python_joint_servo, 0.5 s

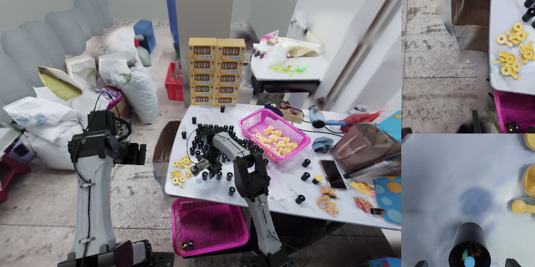R joints 25 137 117 -76 -16 -105, 376 1 44, -20 20 -96, 76 65 -3, 63. L joints 14 76 99 -83 7 12, 276 276 318, 50 1 -87, 0 -100 0, 92. Camera -96 19 846, 68 2 -74, 3 -100 0
right.servo_j([0.445, 2.383, 2.040, -1.329, -0.274, -1.838])
right.gripper.move(0.063)
left.servo_j([0.243, 1.332, 1.725, -1.452, 0.117, 0.209])
left.gripper.move(0.092)

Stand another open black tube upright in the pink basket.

right.servo_j([0.460, 2.354, 1.972, -1.269, -0.273, -1.813])
right.gripper.move(0.064)
